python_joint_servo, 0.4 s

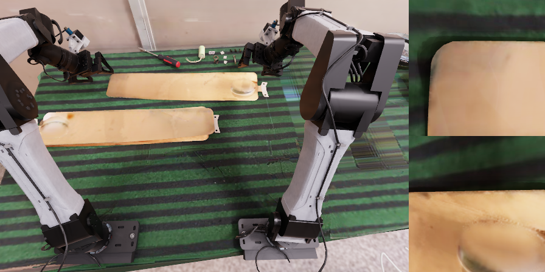R joints -6 126 106 -49 -22 4, 510 -216 101, 35 34 -87, -3 -93 -38, 95. L joints 18 130 108 -53 27 10, 496 312 88, 36 -36 -86, -1 -92 38, 95. Camera -5 -33 587, 46 -2 -89, -2 -100 1
right.servo_j([-0.100, 2.202, 1.842, -0.862, -0.384, 0.065])
right.gripper.move(0.095)
left.servo_j([0.318, 2.262, 1.888, -0.933, 0.476, 0.183])
left.gripper.move(0.095)

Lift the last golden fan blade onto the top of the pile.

right.servo_j([-0.127, 2.317, 1.925, -0.885, -0.430, 0.020])
right.gripper.move(0.094)
left.servo_j([0.291, 2.332, 1.937, -0.856, 0.501, 0.129])
